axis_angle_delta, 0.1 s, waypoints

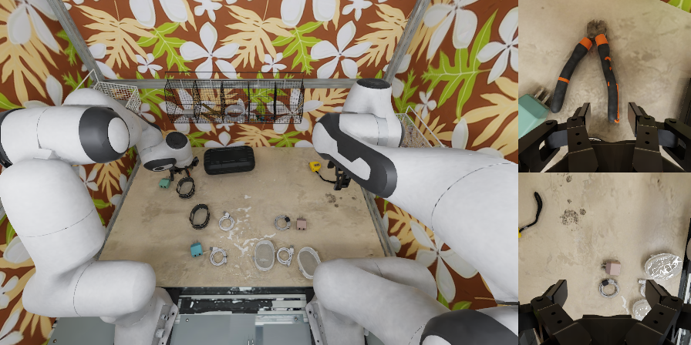R 331 -305 300, 0 0 -100, -100 -1 0, 85. L 576 290 51, 36 20 -91, 48 -88 -1, 42. Camera -121 -53 880, 63 -1 -77, -1 -100 0

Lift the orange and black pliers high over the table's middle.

left position: 1.5 0.1 -2.8; rotation: -0.80 0.54 -0.27 0.6; gripper: 4.2
